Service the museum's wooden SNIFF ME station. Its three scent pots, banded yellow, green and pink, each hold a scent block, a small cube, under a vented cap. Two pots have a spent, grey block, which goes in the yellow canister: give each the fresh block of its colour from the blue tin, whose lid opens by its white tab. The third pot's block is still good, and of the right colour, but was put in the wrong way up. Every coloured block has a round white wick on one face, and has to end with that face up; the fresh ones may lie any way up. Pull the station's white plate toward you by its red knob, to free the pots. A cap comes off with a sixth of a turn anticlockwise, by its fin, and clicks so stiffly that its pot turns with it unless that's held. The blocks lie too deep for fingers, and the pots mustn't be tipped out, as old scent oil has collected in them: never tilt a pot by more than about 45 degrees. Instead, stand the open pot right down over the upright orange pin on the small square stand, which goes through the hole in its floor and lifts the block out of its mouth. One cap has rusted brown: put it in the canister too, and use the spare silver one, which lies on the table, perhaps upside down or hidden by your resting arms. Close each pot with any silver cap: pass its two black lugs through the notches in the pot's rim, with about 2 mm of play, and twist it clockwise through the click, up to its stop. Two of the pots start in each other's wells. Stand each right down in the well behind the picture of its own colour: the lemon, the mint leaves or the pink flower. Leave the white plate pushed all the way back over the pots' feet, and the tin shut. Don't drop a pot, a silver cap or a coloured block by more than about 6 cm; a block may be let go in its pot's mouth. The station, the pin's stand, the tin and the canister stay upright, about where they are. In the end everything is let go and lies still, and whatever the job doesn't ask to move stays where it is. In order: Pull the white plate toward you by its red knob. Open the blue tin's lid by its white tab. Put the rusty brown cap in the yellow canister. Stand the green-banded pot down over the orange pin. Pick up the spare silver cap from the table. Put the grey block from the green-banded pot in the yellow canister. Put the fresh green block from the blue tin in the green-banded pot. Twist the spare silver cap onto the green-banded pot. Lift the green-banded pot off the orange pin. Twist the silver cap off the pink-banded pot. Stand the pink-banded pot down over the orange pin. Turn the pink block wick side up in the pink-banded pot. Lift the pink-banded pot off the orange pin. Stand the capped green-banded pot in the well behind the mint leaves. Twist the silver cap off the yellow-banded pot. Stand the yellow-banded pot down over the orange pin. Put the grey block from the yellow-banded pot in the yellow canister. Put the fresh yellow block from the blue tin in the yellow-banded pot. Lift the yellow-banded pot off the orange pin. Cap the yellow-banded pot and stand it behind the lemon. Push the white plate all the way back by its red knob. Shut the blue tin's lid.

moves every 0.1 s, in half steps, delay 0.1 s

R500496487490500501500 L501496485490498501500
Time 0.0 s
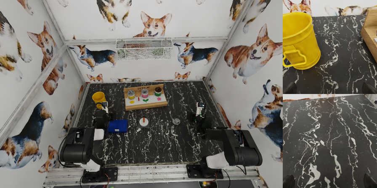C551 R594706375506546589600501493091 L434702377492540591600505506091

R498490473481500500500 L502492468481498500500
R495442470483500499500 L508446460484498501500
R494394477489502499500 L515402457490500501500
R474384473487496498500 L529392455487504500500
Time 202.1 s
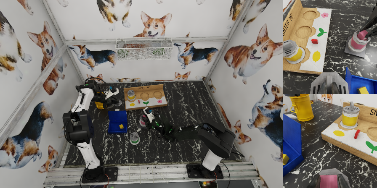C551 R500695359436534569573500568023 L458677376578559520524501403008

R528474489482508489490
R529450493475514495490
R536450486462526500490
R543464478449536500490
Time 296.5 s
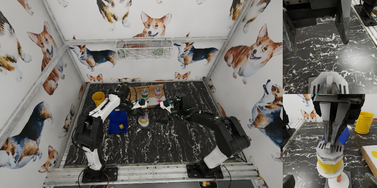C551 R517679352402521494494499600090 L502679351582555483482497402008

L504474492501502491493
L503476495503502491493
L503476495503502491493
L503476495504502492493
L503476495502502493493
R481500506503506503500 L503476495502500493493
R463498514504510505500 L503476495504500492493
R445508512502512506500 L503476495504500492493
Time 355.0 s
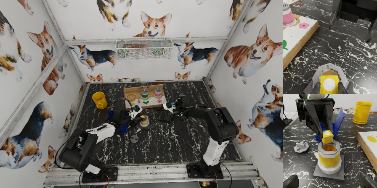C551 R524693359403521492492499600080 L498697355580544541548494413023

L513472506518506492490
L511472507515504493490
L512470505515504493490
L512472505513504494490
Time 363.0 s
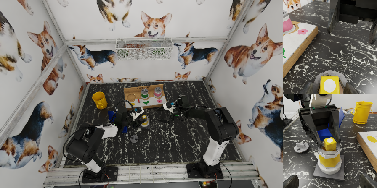C551 R524693359403521492492499600080 L502698358582539543547499412046

L473440502494462502500
L463464476495446504500
L450506451489434506500
L440544438482428510500
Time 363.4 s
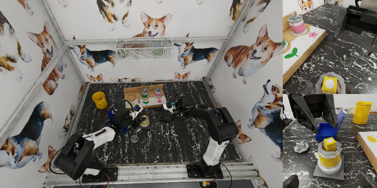C551 R524693359403521492492499600080 L499690354573539556561499421046

L432548446482422510500
L426536459486418509500
L422532460488416508500
L420526461494418508500
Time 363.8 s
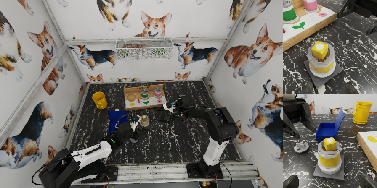C551 R524693359403521492492499600080 L494697340550548572583496445046

L420522461499418509500
R478496509502504499511 L443522462499432504500
R456492519503510501511 L467522464501444497500
R425498508503506501506 L473536481502458499500
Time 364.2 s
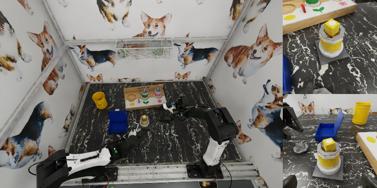C551 R522692360402521494493498600090 L490701330529551581595496468046

R403506494 L474546498503470501500
R412516495498502501500 L474540511504478501500
R430526498 L483534512506486498500
R454532509496506501500 L493522511507490496500
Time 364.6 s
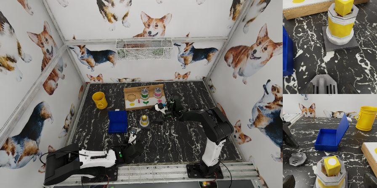C551 R508693357402520491490497599090 L487710328520553582597499477046

R466532511498508501500 L500518513509492495500
R471536509500506500500 L495524510506494498500
R474538504 L488530508503494503500
R476540504 L489518506503494503500
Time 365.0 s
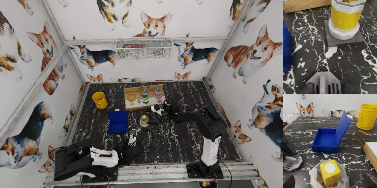C551 R504697357402520492491497600090 L486716328519553583598499479046

R477542501 L494504508504496501500
R479546499497504499500 L496496508
R480546498495502497500 L494498506
R485536499 L493500504503496503500
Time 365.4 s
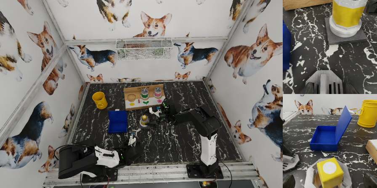C551 R501702357402520492491498600090 L486716328519552583598498479046

R489524499 L491500505502496506500
R492512502 L491502505502496506500
R492508502 L489502506502496506500
R492510502 L491502505502496506500
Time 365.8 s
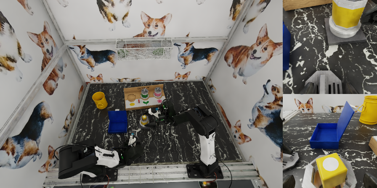C551 R501704357402520492491499600090 L487716329519552583598498479046

R492510502 L491500505502496506500
R492510502 L491502505502496506500
R492510502 L491502505502496506500
R492510502 L491502505502496506500
R494510502 L491500505502496506500
R496508501 L489500506502496506500
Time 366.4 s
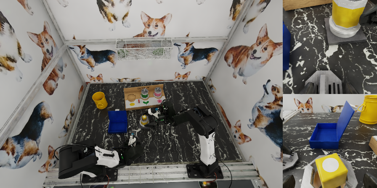C551 R500705357402520492492500600090 L487716329519552583598498479046

R499502503 L491500505502496506500
L491500505501496504500
L491500505501496504500
L491500505501496504500
L491500505502496506500
L491500505501496504500
L493500504
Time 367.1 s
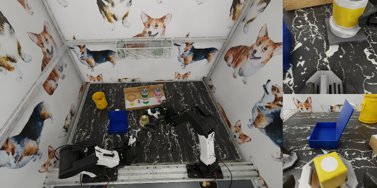C551 R500705357402521493492500600090 L486716329518552583598498479046

L493500504
L495500504
L495500504
L495500504
L495500504
L495500504
L495500504
L497498503
hold
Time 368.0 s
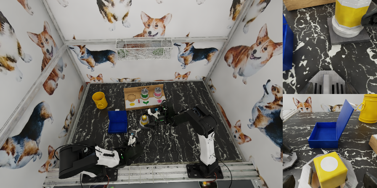C551 R500706357402521493492500600090 L485717329517552584598500480046

hold
L503498501
L503498501
R500500500502492499500 L501498502
R499500498502484499500 L497498505
R499500498502484499460 L497496505502500499460
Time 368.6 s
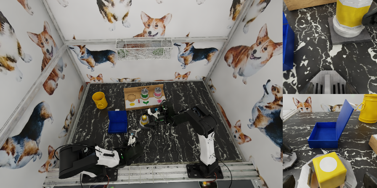C551 R499705358403521492492499600090 L485717329516552584598500481046

R504502492500488500460 L501498502502502499460
R509506489498492501471 L504498499502504499476
R510508492497496499488 L504498499500504500493
R510508492496496499489 L504498499500502500493
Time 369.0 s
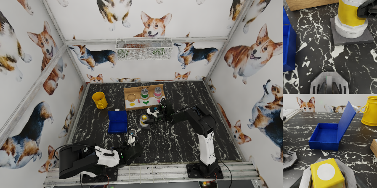C551 R498705358403521488487497599055 L484717330515552584598500482008

R510508492496496499489 L504498499502502499493
R508508493496496499490 L504498499
R508508493496496499490 L504498499
R508508493496496499490 L504498499
R508508493496496499490 L504498499
R508498493493496498490 L501486491495510510493
R506490494491496497490 L497474484490518520493
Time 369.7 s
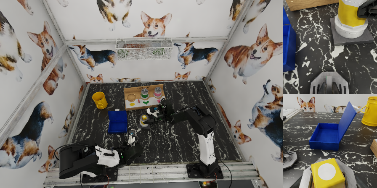C551 R499705358403521488487497599055 L484717330515552584598501482008

R504480494491498497490 L494446489489530518493
R503470495492498496490 L497428497489538512493
R504456494495498497490 L482418508490544508493
R503442495 L477416512491552505493
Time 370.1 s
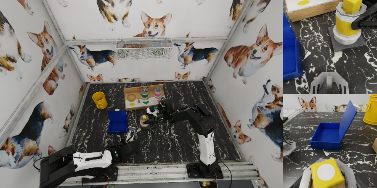C551 R499704357403522486486501599055 L482706330521553582596503473008

R503424497 L478418511493556504493
R502406499 L489420506493562504493
R501392502508500506490 L499424496493566504493
R499388504509500508490 L502422493494568502493
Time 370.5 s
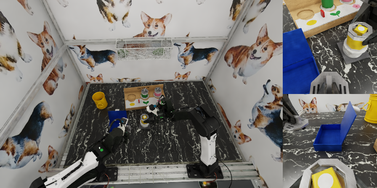C551 R499700357404524485486506599055 L473692337532553579592502461008

R497384509514506510490 L501414496497564497493
R494382515518512511490 L498404501499560492493
R499408484516514510490 L499404509505550490493
R501432451513514508490 L497414511505540490493
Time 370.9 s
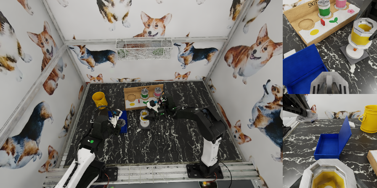C551 R499687358403522489490502599054 L464678343544555571585502447008

R502466447508510506490 L514440498506534492493
R499488465504506505490 L523458486506528492493
R497484497508508506490 L528468482506524492493
R500476506511506507490 L525472486506518492493
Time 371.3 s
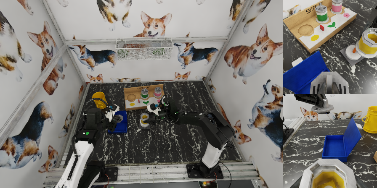C551 R499688350403523491492504600054 L463675344550556566580500440008

R497472505511504507490 L522470489508514493493
R499472503511504507490 L518470492508512493493
R499474503508504506490 L516468493508512493493
R499476503508502506490 L516468493508512493493
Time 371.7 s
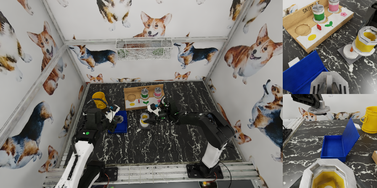C551 R499687351403523492493503600054 L463675344551556565579500439008

R499474503508502506490 L518470492508512493493
R499474503508502506490 L517468494508512493493
R498474501508502506490 L517468494508512493493
R498474501510502505490 L517468494508512493493
R498474501510502505490 L517468494508510493493
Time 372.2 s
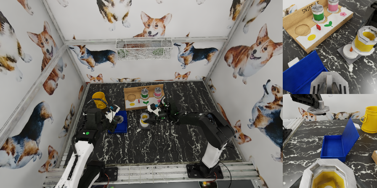C551 R499687351403523492493503600054 L463675344551556565579500438008

R499474503510502505490 L517468494508510491493
R498474501510502505490 L515472495506510494493
R498474501508502506490 L513474496506508494493
R498474501510502505490 L511474496506508494493
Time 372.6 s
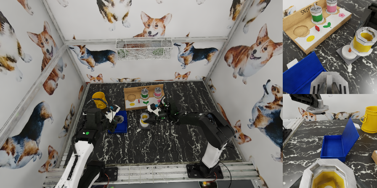C551 R499687351403523492493503600054 L464674343553555565578500437008

R498474501510502505490 L511476496506508494493
R498474501510502505490 L511476496506508494493
R498474501508502506490 L511476496507506496493
R498474501508502506490 L510476497507506496493
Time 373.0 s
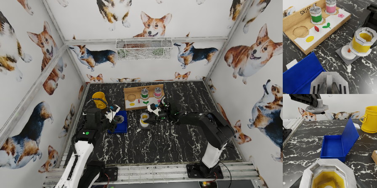C551 R499688351403523493493503600054 L464674343553555564577499437008

R500474500508502506490 L510476497507506496493
R500476500508502506490 L510476497507506496493
R500476500508502506490 L510476497507506496493
R500476500508502506490 L510476497507506496493
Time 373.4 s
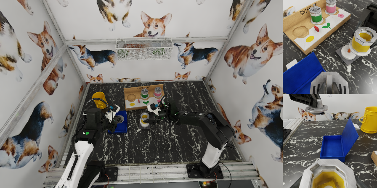C551 R499687351403523493493503600054 L464674343553555564577499437008

R500476500508500506490 L510476497507506496493
R499476498508500504490 L510476497507506496493
R499476498508500504490 L510476497507506496493
R499476498508500504490 L510478497505506496493
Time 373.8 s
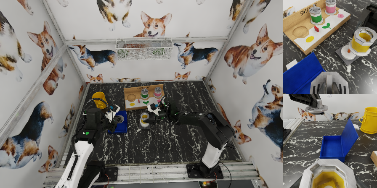C551 R499687351403522493494503600054 L465673343554554564577499436008

R499476498508500504490 L508482498505504496493
R499476498508500504490 L506492498
R500476500508502504490 L503498497
R500480500506502504490
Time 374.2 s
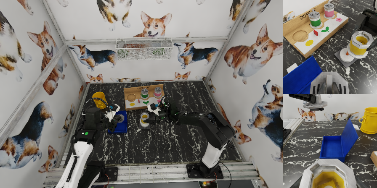C551 R499686351403522493494502600054 L465671343555552565576500435008

R498488501
hold
hold
hold
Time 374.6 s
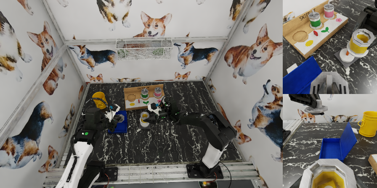C551 R499685351402521494494500600054 L465671343555552565576500435008

L513494513498492501493
L522486529498484501493
L560472537500486500493
L584458546502488499493
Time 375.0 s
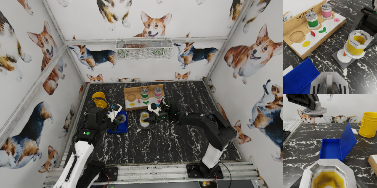C551 R499684351402521494494499600054 L470670343556553564575499434008

L602452549504492499493
L605450550506490498493
L581468547506488498493
L560484542506486498493
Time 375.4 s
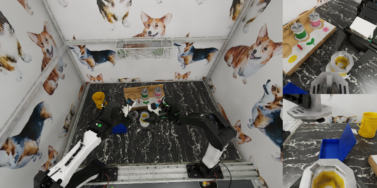C551 R499684351402520495494499600054 L491664347560554559571499429008

L539502536506484498493
L531510532506484498493
L532516527508488498493
L531524526506490498493
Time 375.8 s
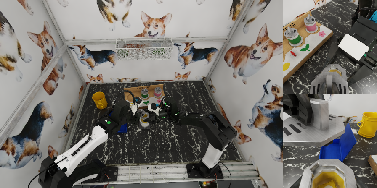C551 R499684351402520495494499600054 L498666350559553561572499431008

L528536520502492499493
L525550513499492503493
L514542510497492503493
L503528510499492503493
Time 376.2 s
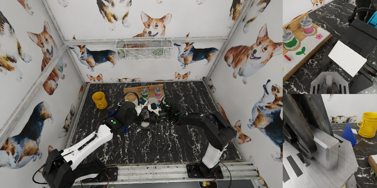C551 R499684351402520495494499600054 L503669350559553561572499431008

L495516512501492502493
L493514511503492501493
L492516509501492502493
L492516509501492504493
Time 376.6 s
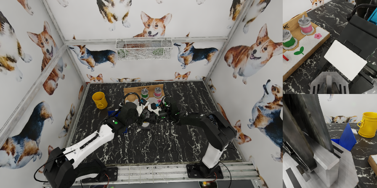C551 R499684351402520495494499600054 L504670351559553561572499431008

L492516509499492504493
L492516509499492503493
L494516508499492503493
L494516508499492503493
L494516508501494504493
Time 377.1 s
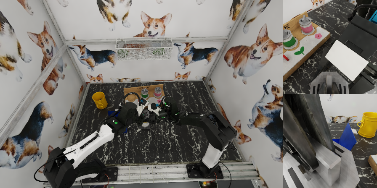C551 R499684351402520495494499600054 L504670351559553561573499431008

L494516506501494504493
L494516506501494504493
L494516506499494504493
L494516506499494504493
L494516506499494504493
L494516506501494504493
L494516506501494504493
L496516506499494503493
L496514506
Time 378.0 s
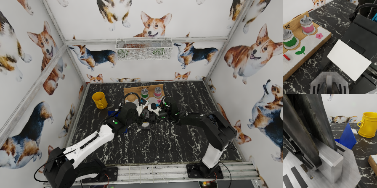C551 R499684351402520495494499600054 L503670351558553562573499432008

L497514505
L497514505
L497514505
L497514505
L497514505
L497514503
L498510501
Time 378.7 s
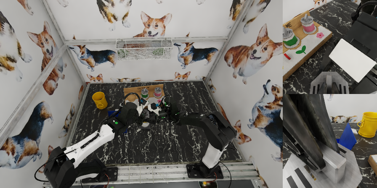C551 R499684351402521495494500600054 L503672352557554563574499433008

L498504501
hold
hold
L501502504504500499493
L504506505
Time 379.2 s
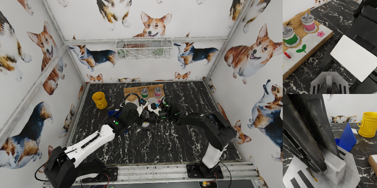C551 R499684351402521495494500600054 L503672352556554563575499434008

L504510505504502499493
L503514503
L503514501
L503516501
